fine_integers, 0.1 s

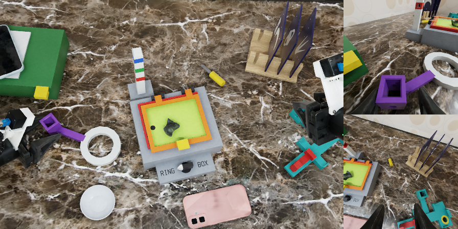R 295 -275 238, 70 28 -66, 39 -92 1, 43. L 312 274 34, 62 -72 -31, -76 -65 1, 55. Camera -3 7 850, 40 -3 -92, 0 -100 4
29463,-27538,23756,-26756,-5435,-12156,4337,31239,27430,3356,20110,-9073,14475,5483

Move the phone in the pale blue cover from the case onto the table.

29452,-27537,23744,-26759,-5433,-12145,4414,29832,29072,5671,20066,-9216,14495,5618
